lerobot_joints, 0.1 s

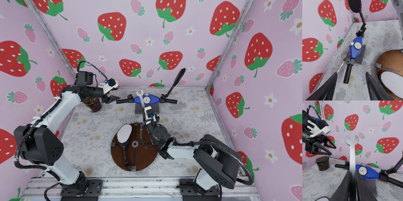R joints 51 92 34 69 29 -6, 335 -23 253, 92 36 15, 37 -93 2, 14. L joints -5 102 94 -39 43 54, 446 146 264, 42 -74 -54, -91 -34 -24, 64. Camera -51 -57 802, 63 0 -77, -1 -100 0
{"right_j1.pos": 51.0, "right_j2.pos": 92.3, "right_j3.pos": 34.0, "right_j4.pos": 69.1, "right_j5.pos": 28.8, "right_j6.pos": -6.4, "right_grip.pos": 15, "left_j1.pos": -5.4, "left_j2.pos": 102.1, "left_j3.pos": 93.6, "left_j4.pos": -38.9, "left_j5.pos": 43.4, "left_j6.pos": 54.1, "left_grip.pos": 68}

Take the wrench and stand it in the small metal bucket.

{"right_j1.pos": 52.2, "right_j2.pos": 91.0, "right_j3.pos": 35.1, "right_j4.pos": 68.6, "right_j5.pos": 26.8, "right_j6.pos": -5.8, "right_grip.pos": 0, "left_j1.pos": -8.7, "left_j2.pos": 105.1, "left_j3.pos": 104.3, "left_j4.pos": -57.3, "left_j5.pos": 47.8, "left_j6.pos": 42.5, "left_grip.pos": 67}
